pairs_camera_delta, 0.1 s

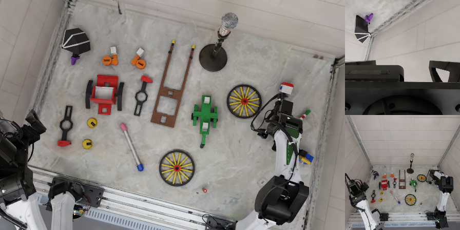R 452 128 1060, 60 44 66, -50 86 -12, 22. L -471 17 877, -30 -66 69, -88 47 8, 90. Camera 1139, 0 -13 -99

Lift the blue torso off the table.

R: position x=-11 y=-1 z=-45 rotation rx=+6.2 ry=-7.1 rz=+5.9 grip=-14 | L: position x=+0 y=+0 z=+0 rotation rx=+0.0 ry=+0.0 rz=+0.0
